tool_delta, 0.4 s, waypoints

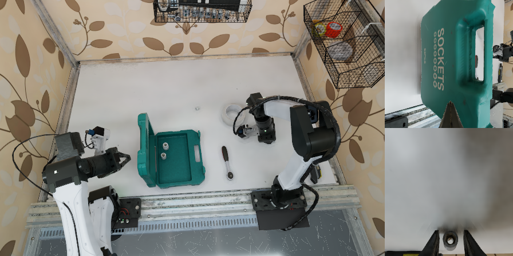R 329 902 449, 38 92 -4, 9 1 100, 28. L -209 717 287, 55 68 48, 75 -66 8, 0. Camera 917, 0 87 49, 100 0 0

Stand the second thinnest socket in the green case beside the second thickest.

R495499502501495502501 L500500500500500500500
